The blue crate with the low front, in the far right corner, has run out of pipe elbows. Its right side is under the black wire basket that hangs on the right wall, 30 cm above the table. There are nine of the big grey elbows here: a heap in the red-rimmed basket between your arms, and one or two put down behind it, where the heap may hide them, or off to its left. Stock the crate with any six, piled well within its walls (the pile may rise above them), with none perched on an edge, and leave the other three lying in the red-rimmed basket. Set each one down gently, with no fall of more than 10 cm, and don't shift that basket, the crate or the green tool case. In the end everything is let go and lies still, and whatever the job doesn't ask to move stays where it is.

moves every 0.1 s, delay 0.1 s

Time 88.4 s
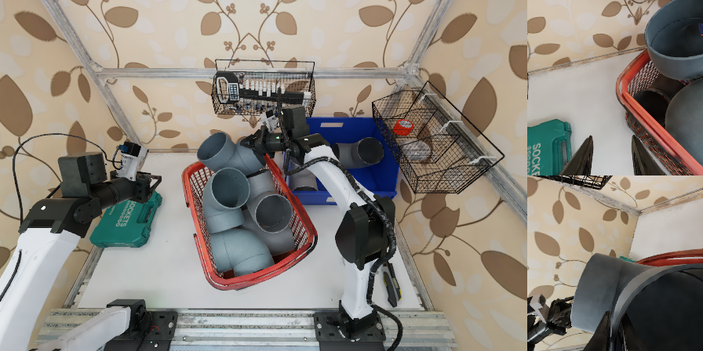C551 R482616376410532529540588527011 L416617348528553580595497468036

R530444496513512490491
R538437496517513489491
R543441491518514487491
R546441484518514486491
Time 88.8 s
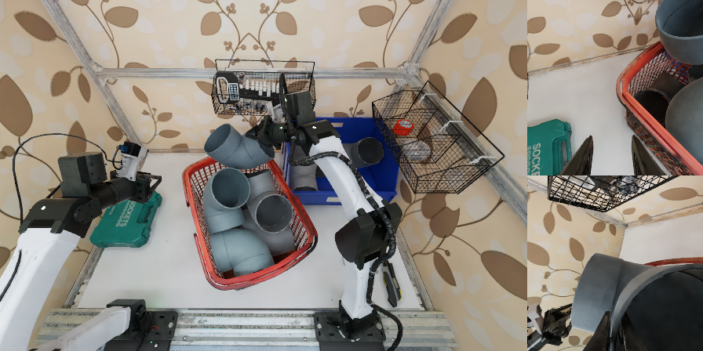C551 R488607377419541541554580527011 L416617348528553580595497468036

R535449482516509491491
R522454483514504497491
R511460487512501502491
R505464490510499504491
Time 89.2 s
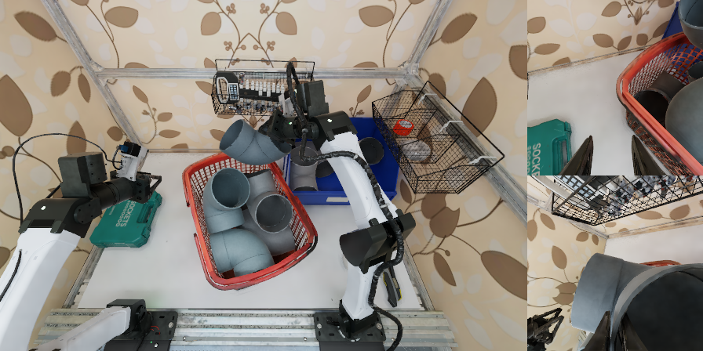C551 R497602375429549551567570525011 L416617348528553580595497468036

R503464492510499505491
R502463492510498505491
R502463492511499505491
R501466493510499505491
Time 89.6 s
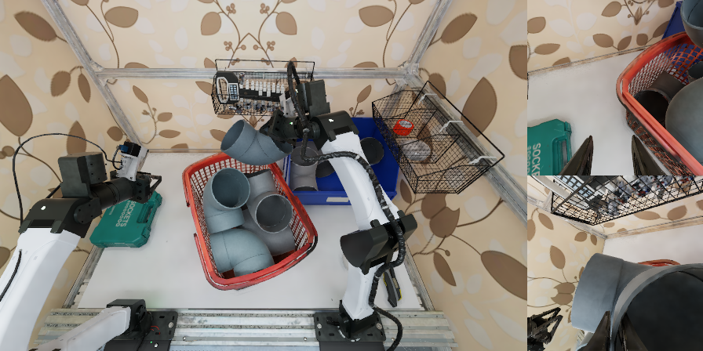C551 R498601374430549552568569526011 L416617348528553580595497468036

R500474495508498504491
R498488500504498503491
R497502505
R497510506
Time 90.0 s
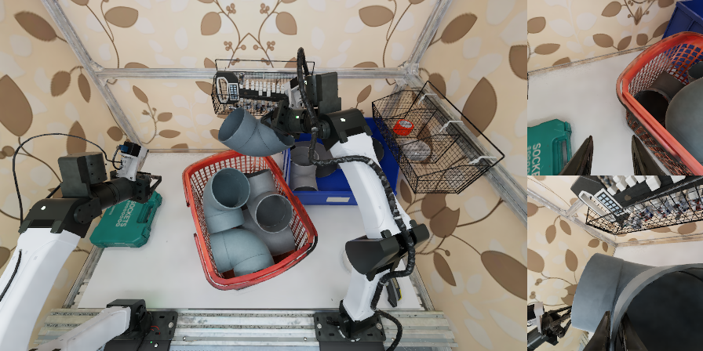C551 R499591371427541555564569534011 L416617348528553580595497468036

R497512506
R497512506
R498511506
R498510505
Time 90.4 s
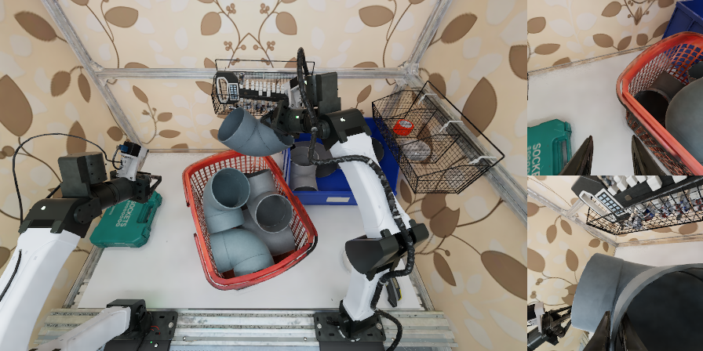C551 R499591372427541555564569534011 L416617348528553580595497468036

R499506503
hold
R500498499
R500498498
